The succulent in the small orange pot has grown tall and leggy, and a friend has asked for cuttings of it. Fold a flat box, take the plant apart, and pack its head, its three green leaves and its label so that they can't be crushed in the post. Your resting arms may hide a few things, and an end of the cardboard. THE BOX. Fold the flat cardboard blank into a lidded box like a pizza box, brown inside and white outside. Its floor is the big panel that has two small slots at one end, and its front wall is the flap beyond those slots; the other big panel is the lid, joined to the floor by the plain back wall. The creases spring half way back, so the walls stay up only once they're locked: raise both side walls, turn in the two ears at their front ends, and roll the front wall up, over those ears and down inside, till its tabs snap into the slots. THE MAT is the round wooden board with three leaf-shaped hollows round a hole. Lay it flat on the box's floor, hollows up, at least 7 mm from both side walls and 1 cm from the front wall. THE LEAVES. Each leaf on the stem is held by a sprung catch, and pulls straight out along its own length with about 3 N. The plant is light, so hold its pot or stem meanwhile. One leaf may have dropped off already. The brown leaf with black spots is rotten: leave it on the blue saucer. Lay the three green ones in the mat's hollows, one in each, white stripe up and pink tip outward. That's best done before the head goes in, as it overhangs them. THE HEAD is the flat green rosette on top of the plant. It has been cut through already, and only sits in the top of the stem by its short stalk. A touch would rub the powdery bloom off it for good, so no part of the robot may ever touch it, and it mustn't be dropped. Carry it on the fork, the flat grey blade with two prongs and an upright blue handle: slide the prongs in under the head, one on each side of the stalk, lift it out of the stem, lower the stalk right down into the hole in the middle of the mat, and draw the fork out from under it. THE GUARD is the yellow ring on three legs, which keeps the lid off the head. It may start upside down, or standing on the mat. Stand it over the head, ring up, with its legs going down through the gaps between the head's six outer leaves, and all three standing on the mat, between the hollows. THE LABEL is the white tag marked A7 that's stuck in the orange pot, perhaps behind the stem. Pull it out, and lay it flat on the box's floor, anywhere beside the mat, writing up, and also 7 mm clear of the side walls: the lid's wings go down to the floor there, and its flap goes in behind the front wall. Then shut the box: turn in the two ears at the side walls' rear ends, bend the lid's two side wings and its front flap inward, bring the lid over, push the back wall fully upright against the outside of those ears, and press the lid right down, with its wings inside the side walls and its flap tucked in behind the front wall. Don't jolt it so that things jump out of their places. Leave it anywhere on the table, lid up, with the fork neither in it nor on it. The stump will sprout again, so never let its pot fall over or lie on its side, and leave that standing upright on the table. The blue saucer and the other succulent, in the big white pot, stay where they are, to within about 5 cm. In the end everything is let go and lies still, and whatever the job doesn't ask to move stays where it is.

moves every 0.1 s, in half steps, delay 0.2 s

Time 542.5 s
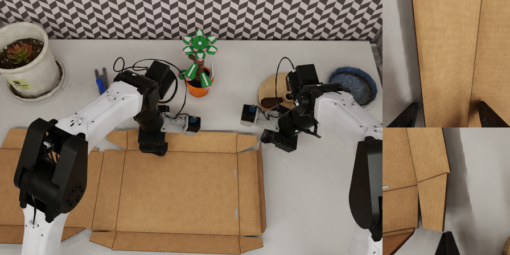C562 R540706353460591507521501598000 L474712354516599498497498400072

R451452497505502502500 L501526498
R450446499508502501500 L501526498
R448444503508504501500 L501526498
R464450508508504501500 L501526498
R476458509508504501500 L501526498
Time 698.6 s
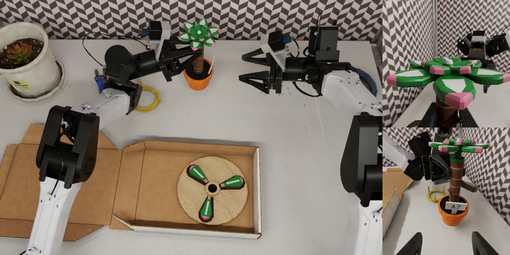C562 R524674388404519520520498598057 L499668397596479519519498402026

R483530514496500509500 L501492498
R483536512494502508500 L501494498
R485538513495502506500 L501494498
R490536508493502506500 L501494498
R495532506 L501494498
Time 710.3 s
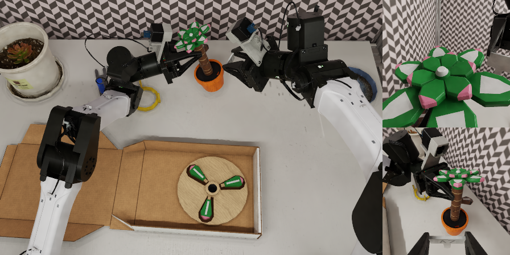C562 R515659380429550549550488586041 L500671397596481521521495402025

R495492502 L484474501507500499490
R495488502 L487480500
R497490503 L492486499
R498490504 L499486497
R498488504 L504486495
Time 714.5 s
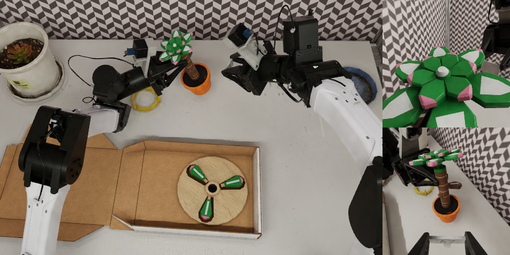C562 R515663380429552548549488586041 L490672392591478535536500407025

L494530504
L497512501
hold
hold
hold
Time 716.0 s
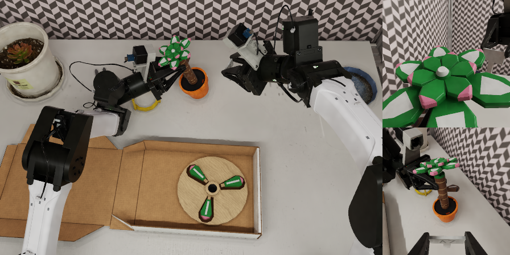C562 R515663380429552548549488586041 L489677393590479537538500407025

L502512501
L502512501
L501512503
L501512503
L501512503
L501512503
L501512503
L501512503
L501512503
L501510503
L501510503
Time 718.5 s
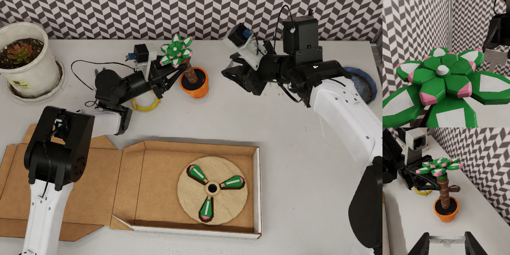C562 R515663380429552548549488586041 L490677394590478537538499407025

L522506501
L522506501
L522506501
L522506501
L520506500
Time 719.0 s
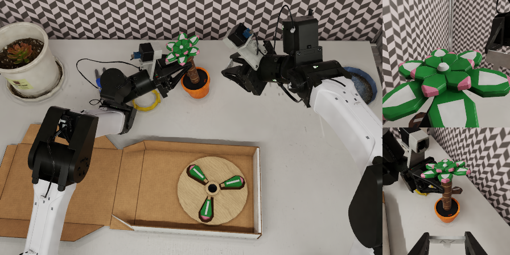C562 R515663380429552548549488586041 L493677395590478537538499408025

L520506500
L520508500
L520508500
L520508500
L520510500
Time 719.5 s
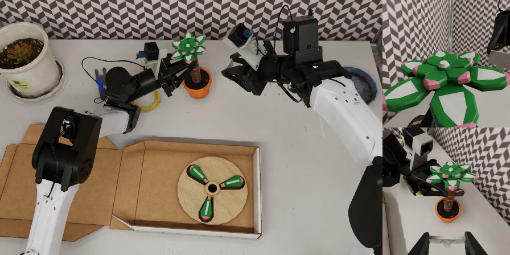C562 R515663380429552548549488586041 L495677395590478538538499408025

L520510500
L515510500
L509510500
L505508498
L503508497
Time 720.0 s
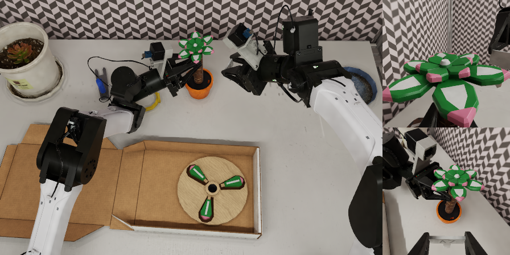C562 R515663380429552548549488586041 L499677396590478537538500408025

L503508497
L503508497
L503506497
L503506497
L503506497
L502506496
L501506498
L501506498
L501506498
L501506498
L501506498
L500506500
L498506499
R503504470496502494490 L500504500497500501514
R505508441491502487490 L500500500497500501514
R505504436491502487490 L501488498503502499509
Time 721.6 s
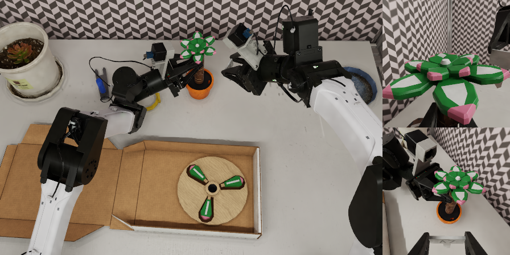C562 R515663380429553547549488586041 L499678396590479538538499408027

R489484433494504484490 L488472492505502502500
R474474437496506480490 L474464484506502507500
R462486430492506479490 L466448478511504509500
R460498424487508476490 L452412480519502506500
R468504426483512475490 L447386482526502505500
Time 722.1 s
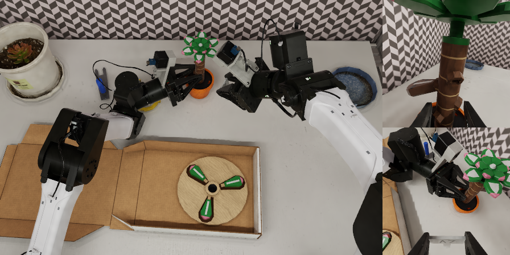C562 R511667368435563542547491588041 L498691394591491541539489409038

R474504431483514475490 L445378481529502504500
R474500431483514475490 L445374477531504503500
R472492432485514475490 L445374475532504502500
R470484436487514476490 L446378473532504502500
R469482438488514477490 L442378469529498504500
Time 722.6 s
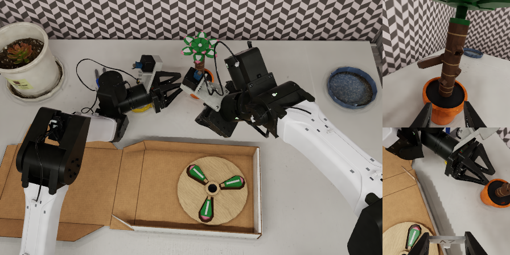C562 R499672352446578533546494589041 L487693390591502541541485410038

R469490438487516476490 L440374462526494510500
R470502440485516475490 L440370462525492513500
R468512439482516472490 L441366465526490516500
R469518438480516471490 L438374467522488519500
R474518437480516471490 L438390467517484521500
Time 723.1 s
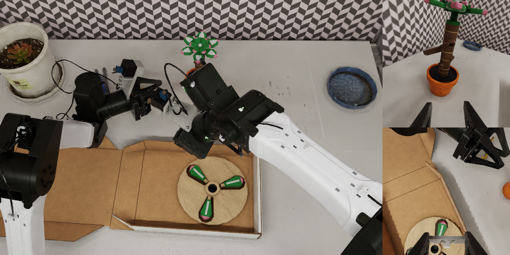C562 R489671338458586527547495588041 L475689382589512544546484413038

R474514436480516471490 L435400468514482522500
R473512435480516471490 L435404468513480524500
R473512435482514472490 L435408468512480523500
R476522432479514469490 L432408467511480525500
R483526437480514467490 L432410467511480525500
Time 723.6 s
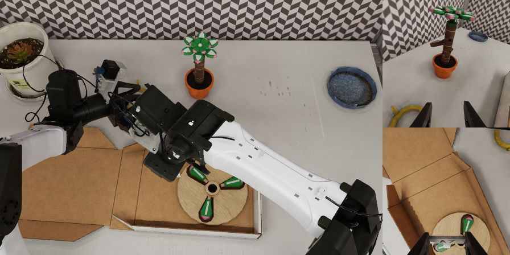C562 R477674324472594517549499587041 L463682373581528551556486418038

R489526447482514468490 L435414468509482524500
R505518465487512475490 L455424482514488517500
R520520480489510475490 L463428485515490516500
R527520495492510479490 L467428490516490514500
R522522501494508480490 L467420491519490511500
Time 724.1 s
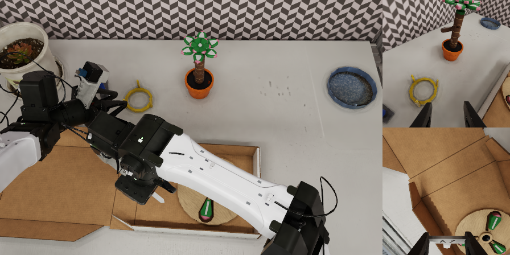C562 R470679313486599507552502586041 L452678365571544556566489425038

R520524500493506481490 L469412497522492510500
R517518501494506484490 L473412501525494507500
R517514501495504487490 L479416503525494507500
R515510500497504488490 L479412508528494506500
R514510502497504488490 L481408509528494506500
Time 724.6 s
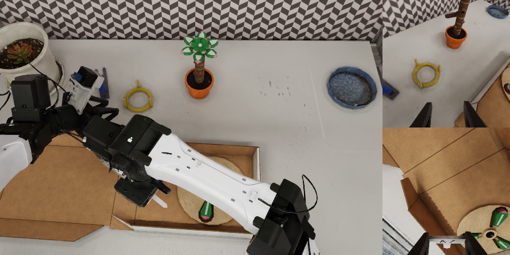C562 R470684312494600502554501584041 L447679360565553555570488429038

R514512502497504488490 L478406510528494506500
R514508502497504488490 L483406512531496505500
R515504500498504490490 L487406518531498503500
R514500502499502493490 L494404523535498501500
R515498500501502494490 L495404526535498501500
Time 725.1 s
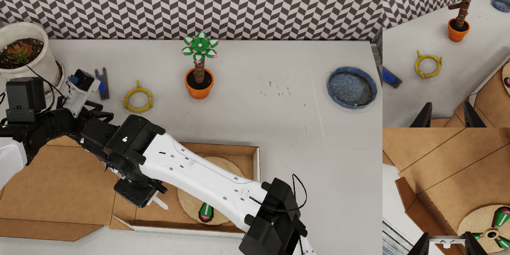C562 R470687312498600500555501584041 L444679358561557554572488431038

R515498500501502494490 L494402528538498500500
R515498500501502494490 L497400527538500500500
R514498502501502494490 L497406527536500499500
R513498501 L498426523529500500500
R508498501 L500460515518500499500
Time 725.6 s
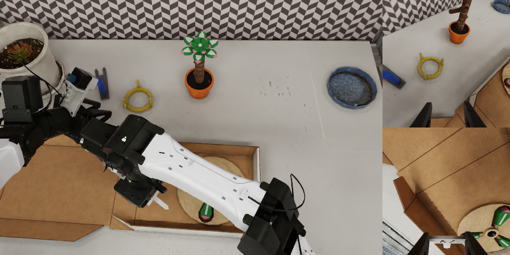C562 R471687312499600500555500584041 L443674358561555558572492431038

R503498503 L502490505
R501498503
L501508498
R498498504 L502508496
R499498502 L502510496
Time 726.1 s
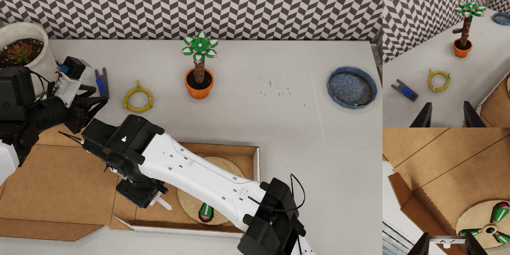C562 R472687312501600500555499583041 L443666361560548564572501431038

R497498501 L502510496
L502510496
L502508496
L502508496
L502508496
L502508496
L501506498
L501504498
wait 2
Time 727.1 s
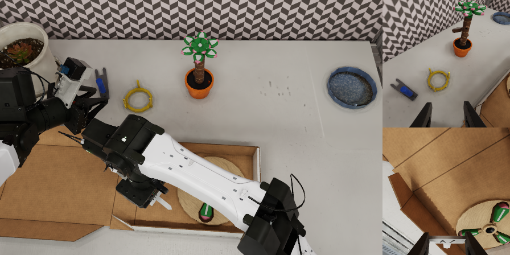C562 R472687312501600500555499583041 L443667361560548563572500431038

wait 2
R502526510500512500490
R505554518500526500490
R509578519498536499490
R510582526499542502490
R499562526504536506490
R493548521505528509490
R489534510505518509490
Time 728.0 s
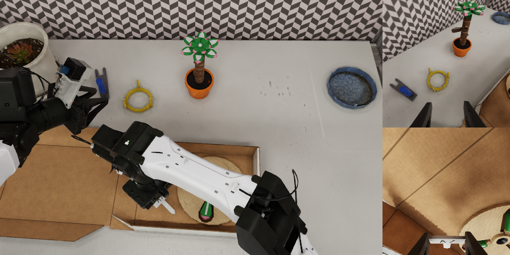C562 R475699314505600498568498573041 L443667361561548563572500431038

R492530503504510506490
R494516499502504505490
R496506498
R499502497
hold
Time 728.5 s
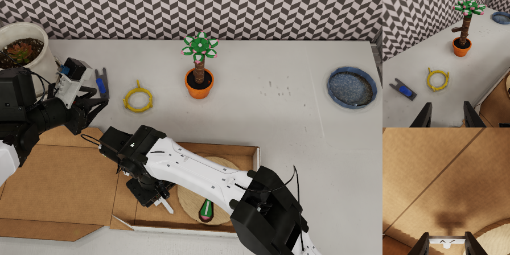C562 R475706317503600500575498566041 L443667361561548563572500431038

R499502497501500503519
R499502497501500503519
R499500497499500502513
R500492496
R499488497
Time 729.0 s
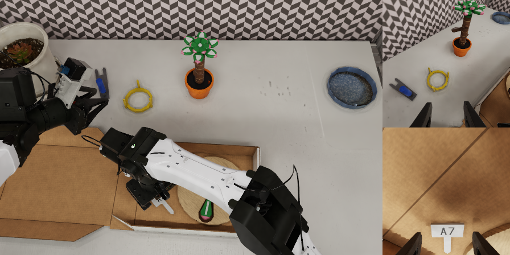C562 R474708317502600500575498566058 L443667361561548563572500431038

R501488498
R501466498
R501444498
R500414500503500503500
R500396500505498504500
R506382496506496507500
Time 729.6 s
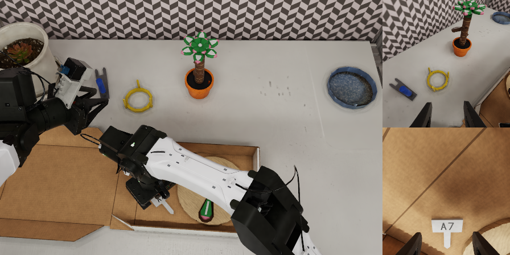C562 R474704317501600500575499566058 L443667361561548563572500431038

R507376494507492508500
R510414492505492502500
R511454490503494499500
R512492488498494495500
R509510491497494492500
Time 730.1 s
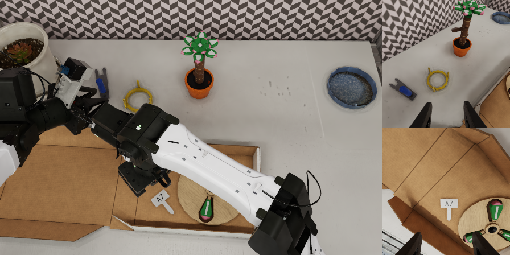C562 R473682319493600506575502566058 L443667361561548563572500431038

R506510492499494493500
R503510493498494495500
R502510495498494495500
R501510498
R500510500
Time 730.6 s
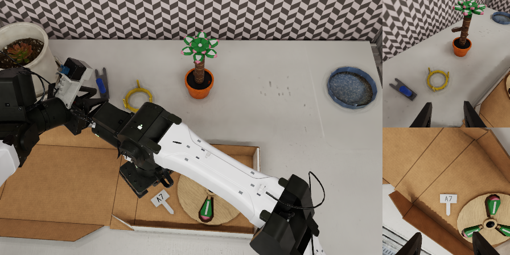C562 R474681317494600505574501567058 L443667361561548563572500431038

R497508501
R497508503
R496508505
R497508503
R499508502
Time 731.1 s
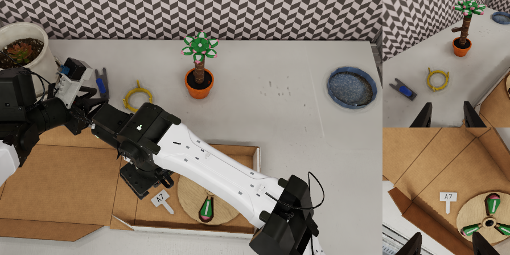C562 R474681317495600505573500568058 L443667361561548563572500431038

hold
hold
hold
R526494516507502508500 L518502504503492499500
R550490529514500513500 L535506509505482498500
R573478542521500521500 L549504513510472498500
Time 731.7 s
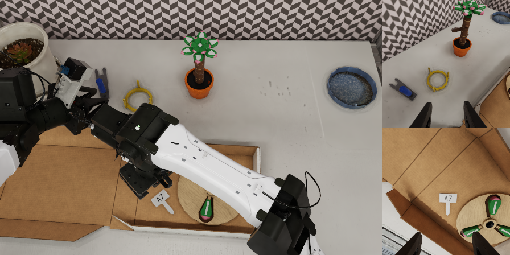C562 R474683317496600504573500569058 L443667361561548563572499431038

R547450552525502527500 L538488517513476500500
R538438561531500534500 L527472528520468500500
R536448560531498534500 L524462533524464500500
R557464553528496530500 L534466531525460498500
R541466545524498524500 L529466524523468497500
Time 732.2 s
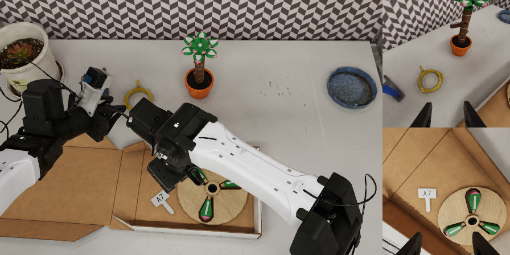C562 R488683322491599511574499568058 L452674361554550568578499438038

R538458552527498528494 L522464530523464497500
R540458553530496531494 L523468532523462497500
R556462550530494531500 L532476530521458497500
R544458544525496527500 L527484523517466497500
R538452548528496530500 L520486524517464497500
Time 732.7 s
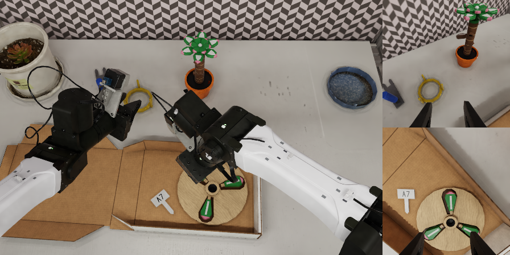C562 R500682328482596522574498568053 L461672363543544579587504450038

R538456548528494530500 L518482528520460496500
R554462546528492530500 L529484528520456494500
R540460542525494527500 L525478522518466495500
R537456543529492528500 L523468526520464494500
R537454543531490529500 L524454533526460492500
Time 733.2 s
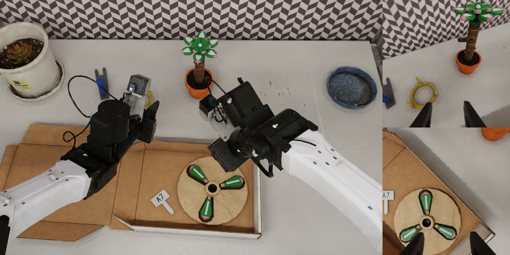C562 R514679336472590533575499566053 L470677364530541586593508463038

R553456544532492532500 L535454534528456491500
R539454540528494526500 L531460523524466491500
R535452540530490527494 L525462522522464490500
R535452540533488528494 L524460524522460490500
R551454543534488531500 L536464527524458491500
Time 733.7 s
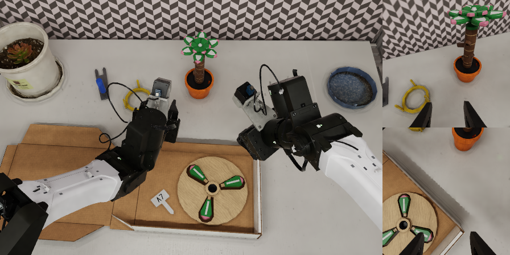C562 R527677344463582543576500565052 L478678366517535592597511478038

R542454534530492525500 L530468516519466491500
R534448537532490526500 L525472512519466493500
R535446538534486527500 L522472514519462491500
R552446541538488528500 L536472518521458492500
R544452533531490523500 L529478509519466493500
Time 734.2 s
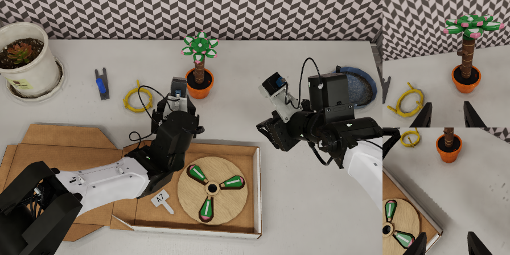C562 R538675351454573551576501565048 L485678369502528596599511495038

R536456532531488523495 L526482505516466494500
R535456534533486524495 L523482506518462495500
R550460540534488527500 L534482511519460493500
R542470532528490521500 L528488502513468495500
R515474516522488514500 L528494497512464497500
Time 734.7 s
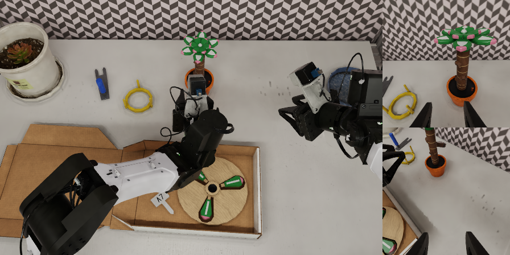C562 R550669358447559561576501565043 L494677372487520597599509512038

R492474503517488510500 L527492499513462500500
R485476500514488508500 L532494502514462498500
R487482499510492507500 L523500493508468501500
R490484498511492505500 L508502497507472503500
R492484499509494504500 L497500503509476504500
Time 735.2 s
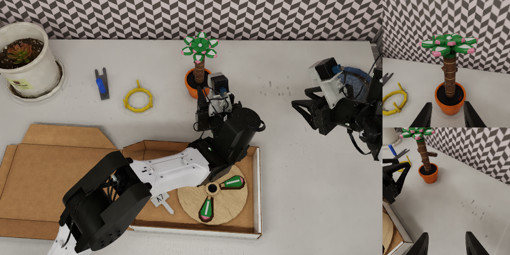C562 R555668362443552564575501566043 L503678375472513595596504528038

R495486498507494503500 L494500508510480502500
R496488498505496502500 L494500508509482504500
R498490499 L498494510508484501500
R501494498 L497490512509484500500
R501496498 L496490514509484500500
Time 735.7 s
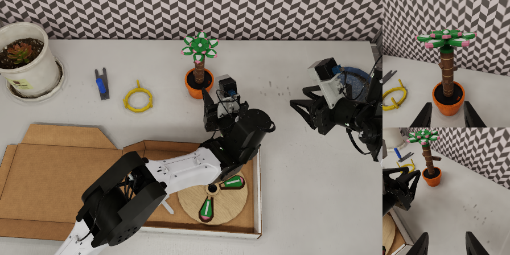C562 R554667361440548563573501569043 L505681376465509593594505535038

L493492510508486501500
L490494507505486502500
R503496499 L489492499504488502500
R503496499 L492488499504490500500
L492488499503490499500
